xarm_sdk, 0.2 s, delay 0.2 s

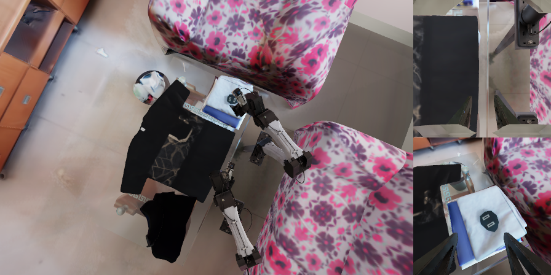R 268 -391 180, 61 -28 -74, -40 -91 1, 77. L 166 0 150, -1 -41 -91, -100 0 1, 39. Camera 307 -74 1174, 3 -7 -100, -91 -41 0
right.set_servo_cartesian([267.5, -391.4, 180.4, 179.2, -42.3, -23.3])
right.set_gripper_position(711)
left.set_servo_cartesian([165.6, 0.1, 150.0, 179.3, -24.0, -89.4])
left.set_gripper_position(363)

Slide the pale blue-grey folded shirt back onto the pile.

right.set_servo_cartesian([296.3, -354.6, 98.6, 180.4, -40.4, -0.4])
right.set_gripper_position(611)
left.set_servo_cartesian([165.6, 0.2, 149.9, 179.3, -24.0, -89.4])
left.set_gripper_position(371)
